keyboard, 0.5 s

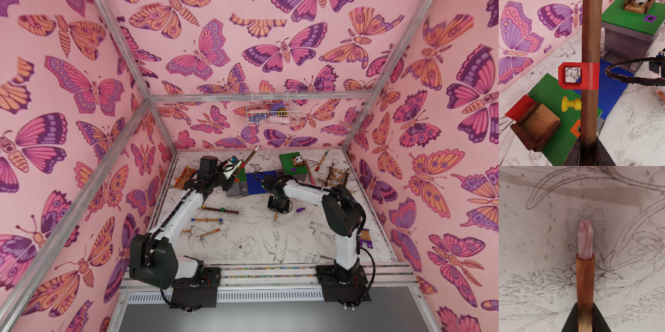R 131 858 405, 1 100 2, 97 0 -24, 11. L -76 659 490, 53 58 62, 68 15 -72, 12. Camera 886, -1 77 64, 100 1 0

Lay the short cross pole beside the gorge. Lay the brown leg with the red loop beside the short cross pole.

R> f11 w1 x11 L> x12
